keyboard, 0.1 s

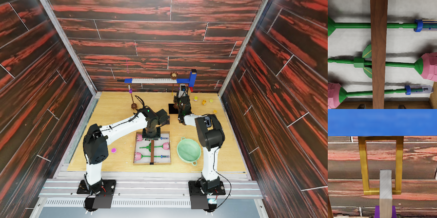R 130 639 689, -4 -6 100, 100 0 4, 18. L -52 737 353, 2 100 0, 100 -2 2, 29. Camera 859, 2 78 63, 100 -2 0

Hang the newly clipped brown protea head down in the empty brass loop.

R> f2 x18 L> a1 j1
